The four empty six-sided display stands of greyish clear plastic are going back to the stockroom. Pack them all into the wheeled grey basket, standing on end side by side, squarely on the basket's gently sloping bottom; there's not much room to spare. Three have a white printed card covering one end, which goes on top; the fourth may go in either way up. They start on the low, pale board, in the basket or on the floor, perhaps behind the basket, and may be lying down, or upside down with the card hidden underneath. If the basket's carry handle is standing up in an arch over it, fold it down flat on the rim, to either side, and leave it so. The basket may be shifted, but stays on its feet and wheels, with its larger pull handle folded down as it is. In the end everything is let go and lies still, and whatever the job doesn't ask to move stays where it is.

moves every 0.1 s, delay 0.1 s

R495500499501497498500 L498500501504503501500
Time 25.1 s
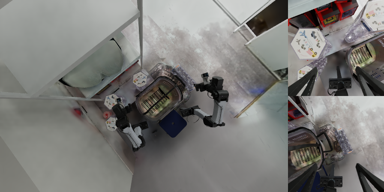C587 R627739293485587547595500530095 L459743245489590543596499528095

R491500499501494497500 L496500503508505501500
R480499497502488494500 L493502499513508502500
R472499495503484492500 L491501496517510503500
R460499493504478490500 L487504489523512506500
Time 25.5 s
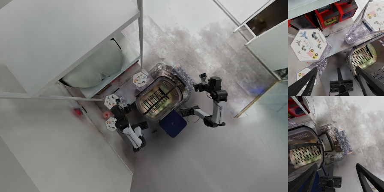C587 R621739292484587546592496540095 L456746243489587548597498526095

R453498492506474488500 L484506487527514509500
R445499490507471487500 L480512482530514512500
R441499490509469486500 L479513482532514515500
R440498488511468486500 L475517481533511519500
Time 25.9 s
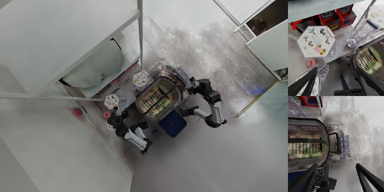C587 R602740288478587544572484567095 L447755232485573566597498525095

R440496487513468487500 L473519480534509522500
R442494483516469488500 L473523483531505520500
R443494479519470489500 L473525487528503518500
R444495474521470489500 L479520498521502514500
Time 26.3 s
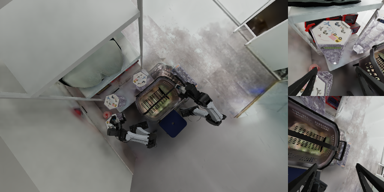C587 R581740280472585545539467586095 L437770222473552581595500531095

R445498472522471489500 L484514506515501509500
R445502469523473488500 L490504515510502507500
R444504468525473489500 L493500519507502503500
R443503464526474490500 L500500518505503501500
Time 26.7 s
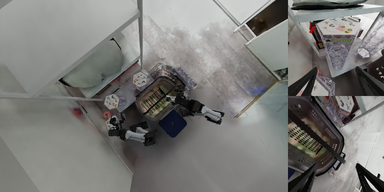C587 R562741266463578550503447585095 L434776224471543585595503531095

R443502462527474491500 L502503514503503499500
R446501462525477492500 L502503507
R450502463524478493500 L502502504
R459502469520483494500 L502501502
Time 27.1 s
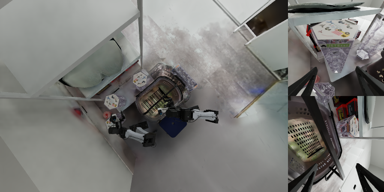C587 R544744250454571554473431567095 L434776227472541587596503529095

R466499474518486497500 L503501502
R476498482513491498500 L503502502
R482496487509494500500 L503502501
R490496494505497500500 L503501501
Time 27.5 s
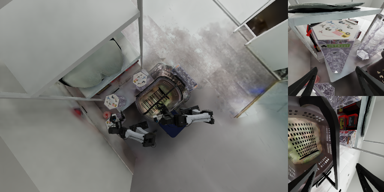C587 R536746242450566555460425553095 L434777227472541587596502529095

R494494498504499501500 L502500501
R496493500503500502500 L502499501
R497493501502501502500 L501499501
R497494500
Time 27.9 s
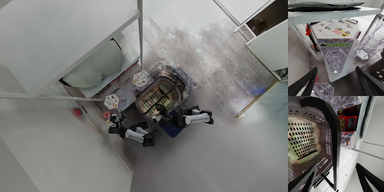C587 R535746242449565556459424551095 L434777227473541587596501530095

R497494500
R498496500
hold
hold
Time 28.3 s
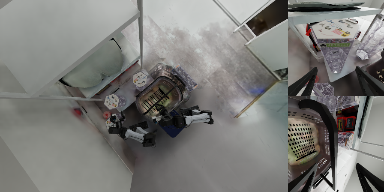C587 R534744242448564557461423551095 L434777227473541587596501530095

hold
hold
hold
hold
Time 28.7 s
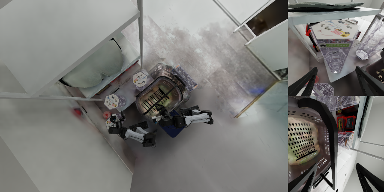C587 R534745242449564557461423550095 L434777227473541587596501529095

R494502502500499501480 L497499502500499501500
R488504505500498503480 L494499504
R483510510500498503468 L491502507501498501500
R481517515500498501479 L489505508500497501500
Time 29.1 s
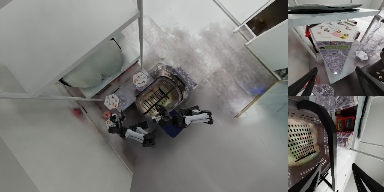C587 R532744242446562557463422550066 L434776229474539588596502528095

R482524518499498499468 L488509510500497501500
R483526516499498498479 L487510510499496501500
R489523511499498498488 L486510510499496501500
R493519507498498497500 L486510509499495501500
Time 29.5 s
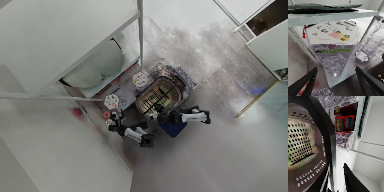C587 R528749248448562559463422550035 L433778233475538589596501526095

R502515500498499497500 L485508510499495501500
R508513495497499497500 L485507511498495501500
R515512488496500496500 L485506512498495501500
R521510483496501497500 L484505513499494501500
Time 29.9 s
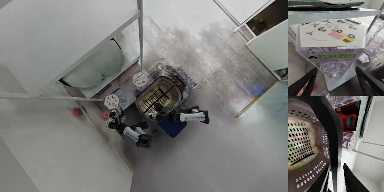C587 R528753248450564559461423551034 L432782238476539589597499526095

R528509473495501497500 L484504514499495502500
R536513467494501497500 L485504515499495502500
R539519463493500496500 L488504512498496501500
R540523464493501495500 L489503510498497501500
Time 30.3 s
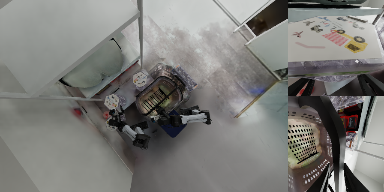C587 R534756238450566556460425553034 L431784243477540589597498526095

R538525468493502496500 L489501505499496501500
R536525470494503498500 L489498502499496502500
R533528473494503499500 L489496501499496503500
R529530475494503500500 L489496500499496503500
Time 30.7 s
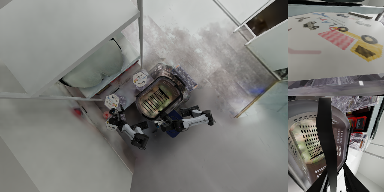C587 R543765225452572551455430556034 L431785245478541589597497526095

R525532479495502500500 L489496500499496503500
R521532482495502500500 L489496500499496503500
R516528487496502500500 L490496500500497503500
R512523491496502501500 L493496500
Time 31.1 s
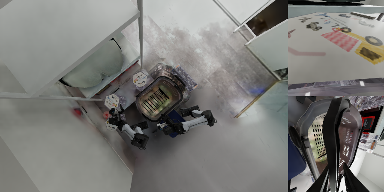C587 R550777218455575549453434558034 L430785245475541588596499528095

R512518494497502500500 L496498500
R513516495497502499500 L498499500
R515511493
R518507492499502498500
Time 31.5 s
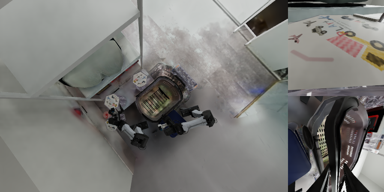C587 R552782215456575548453435560034 L429784245474540588596500529095

R520504491
R522503493501502497500
R523497495501502497500
R525492496502502496500
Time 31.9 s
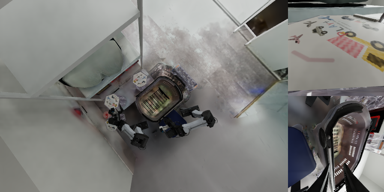C587 R556782210456576547453436560034 L428784245474540588596500529095

R520486494502501498500
R515482492501500500500
R511485497
R509491503
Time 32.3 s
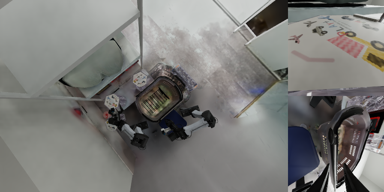C587 R559779205455577546452436560034 L428784245474540588596500529095

R508494507
R507495507
R506495507
R506495506
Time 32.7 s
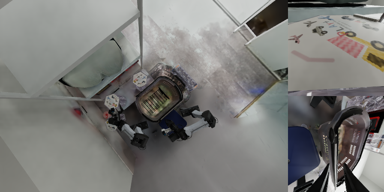C587 R560779206456577547452436560034 L428784245474540588596500529095

R505495505
R504495504
R502497503
hold
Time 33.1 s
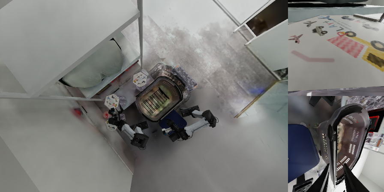C587 R561778207456576547452435560034 L428784245474540588596500529095

hold
hold
hold
L500500500500500499460
L500500500500500499460
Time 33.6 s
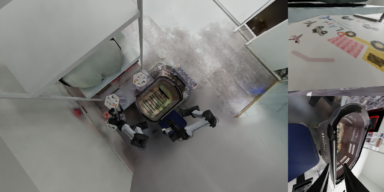C587 R561778207456576547452435560034 L429784245474540588596500529078

L500500500500500500460
L501500500500500499460
L501500500500500499460
L500500500500500500460
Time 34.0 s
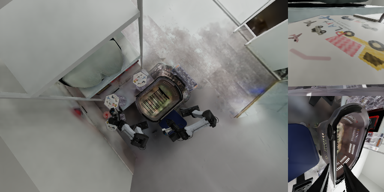C587 R561778207456576547452435560034 L428784245474540588596500529072

L503499498498500497490
L505497497497500495490
L508487496496500493490
L510478495496501494490
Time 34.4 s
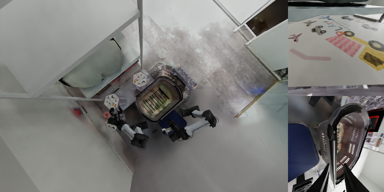C587 R561778207456576547452435560034 L429783245475543587596497529072

L514460497497502498490
L516444499498504502490
L524430502498507508490
L531425504498510513490
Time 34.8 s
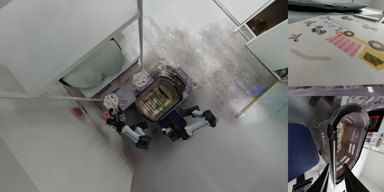C587 R561778207456576547452435560034 L432767245477544587596497527072

L539427504497511515490
L541431502497511516490
L543435500496510517490
L544437498496509519490
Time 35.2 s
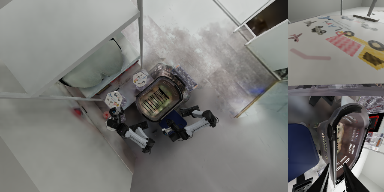C587 R561778207456576547452435560034 L444742248483540590598512513072

L546439495496508519490
L546440492497507519490
L546443488497506518490
L545446485496505517490
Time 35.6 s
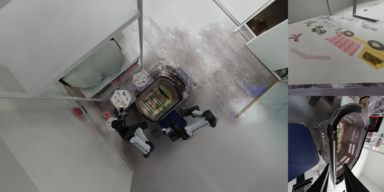C587 R561778207456576547452435559034 L461721248489538592596529500072

L546449483496504514490
L544451483495504511490
L541459485495503505490
L537467488494501500490
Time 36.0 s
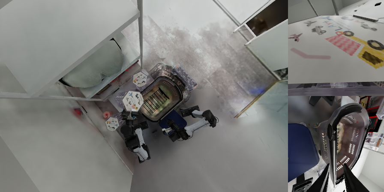C587 R561778207456576547452435559034 L482700243499536593590540485072

L535480495493499493490
L536485499493498488490
L538490505495497483490
L542490509497496480490
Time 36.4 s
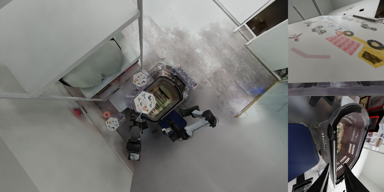C587 R561778207456576547452435559034 L501693243516542589591529470072

L546497515497496478490
L548499519498496477490
L536504519500496482490
L527508521502496486490
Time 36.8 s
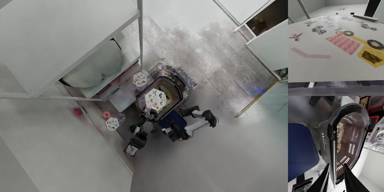C587 R561778207456576547452435559034 L520698246530548582592509462072

L514510518503495493490
L505505512505496496490
L498491506508496497490
L494483503509496496490
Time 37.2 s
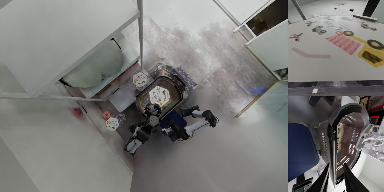C587 R561778207456576547452435559034 L525707250530554579592504462072

L494480503509496496490
L494482503509496497490
L494483503509496498490
L494483503509496498490
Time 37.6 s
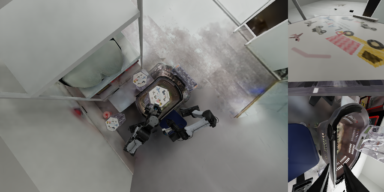C587 R561778207456576547452435559034 L525706250530552580593504463072

L495485503507497498490
L498491503505498499490
L500497503
L501500502
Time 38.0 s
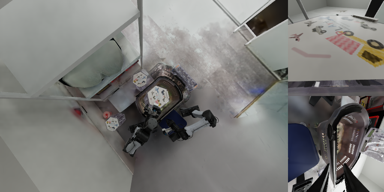C587 R561778207456576547452435559034 L523702251528545584594504466072

hold
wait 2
L500502501500501500490
L500501502501501499490
L500504502
